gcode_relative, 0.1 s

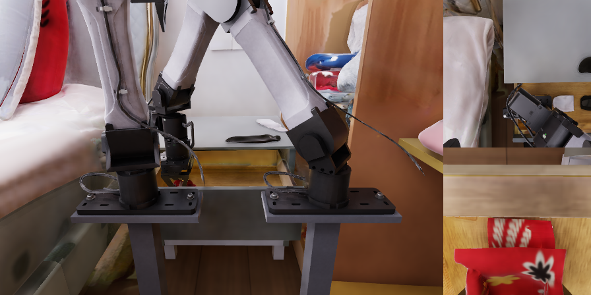R 219 135 245, -1 -1 -100, 100 0 -1, 55. L 270 201 638, 47 -1 -88, -3 -100 0, 92. Camera -409 -1 594, 93 4 -35, 3 -100 -3

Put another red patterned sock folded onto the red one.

T1 G91 G1 X-0.5 Y0.2 Z-0.1 A0.0 B0.0 C0.0 S51.1
T2 G91 G1 X0.0 Y0.0 Z0.0 A0.0 B0.0 C0.0 S91.8
